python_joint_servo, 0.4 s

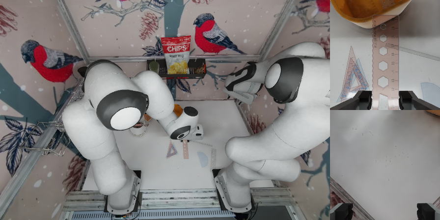R joints -26 0 12 -142 0 141 -103, 459 -415 210, 0 1 -100, 72 70 1, 73. L joints -61 6 1 -153 -1 160 -12, 208 -55 115, -1 0 -100, -4 -100 0, 31. Camera -210 69 894, 65 0 -76, -1 -100 -1
right.servo_j([-0.455, -0.006, 0.218, -2.475, 0.008, 2.470, -1.801])
right.gripper.move(0.073)
left.servo_j([-1.068, 0.107, 0.021, -2.676, -0.020, 2.784, -0.206])
left.gripper.move(0.031)

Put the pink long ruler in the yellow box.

right.gripper.move(0.074)
left.servo_j([-1.000, 0.178, 0.076, -2.574, -0.047, 2.755, -0.179])
left.gripper.move(0.028)
